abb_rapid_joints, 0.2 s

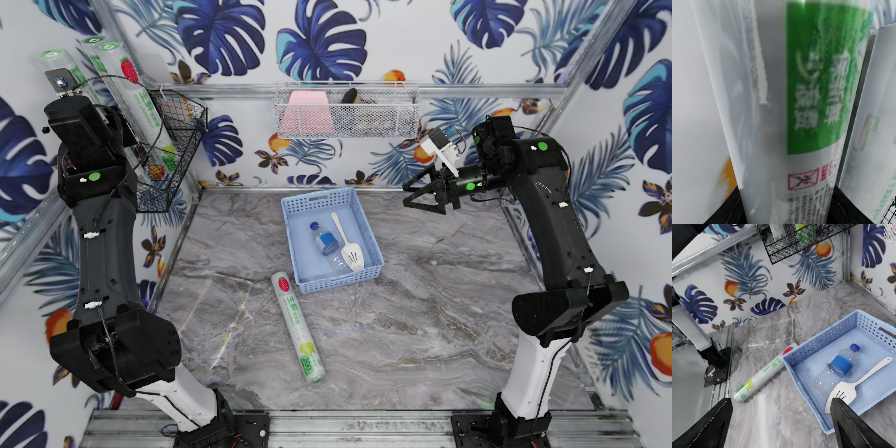R joints 9 116 139 -86 -64 -40, 382 -95 369, 5 92 -38, 92 -19 -35, 73. L joints 22 100 113 -13 -13 1, 481 536 482, 82 56 -2, 56 -83 -1, 48. Camera -56 61 808, 63 0 -78, 0 -100 0
T_ROB_R: MoveAbsJ [9.3,116.1,138.6,-86.1,-64.1,-39.8], vmax, fine, tool0;
T_ROB_R: g_MoveTo 73.0;
T_ROB_L: MoveAbsJ [21.7,100.2,112.8,-13.1,-12.8,0.5], vmax, fine, tool0;
T_ROB_L: g_MoveTo 48.2;

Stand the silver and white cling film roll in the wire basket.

T_ROB_R: g_MoveTo 74.0;
T_ROB_L: MoveAbsJ [22.0,99.0,107.9,-9.5,-11.8,-0.1], vmax, fine, tool0;
T_ROB_L: g_MoveTo 5.2;
